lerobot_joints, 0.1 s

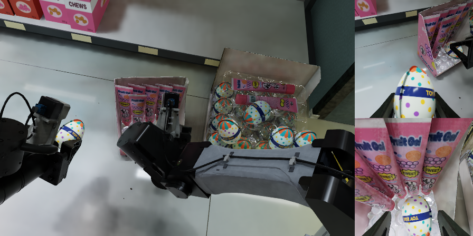R joints 59 103 55 -5 46 48, 312 -31 81, 83 -2 -56, -6 -100 -6, 62. L joints -34 47 27 -16 -5 -3, 246 164 147, 72 -38 -58, -46 -89 -1, 49. Camera -29 11 700, 51 -10 -86, -4 -99 10
{"right_j1.pos": 58.7, "right_j2.pos": 102.8, "right_j3.pos": 54.7, "right_j4.pos": -5.1, "right_j5.pos": 45.9, "right_j6.pos": 47.6, "right_grip.pos": 68, "left_j1.pos": -33.6, "left_j2.pos": 46.5, "left_j3.pos": 27.3, "left_j4.pos": -16.2, "left_j5.pos": -5.2, "left_j6.pos": -3.2, "left_grip.pos": 53}

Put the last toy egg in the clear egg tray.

{"right_j1.pos": 56.7, "right_j2.pos": 108.1, "right_j3.pos": 54.8, "right_j4.pos": -0.7, "right_j5.pos": 44.0, "right_j6.pos": 42.5, "right_grip.pos": 68, "left_j1.pos": -33.6, "left_j2.pos": 46.5, "left_j3.pos": 27.3, "left_j4.pos": -16.2, "left_j5.pos": -5.2, "left_j6.pos": -3.2, "left_grip.pos": 46}
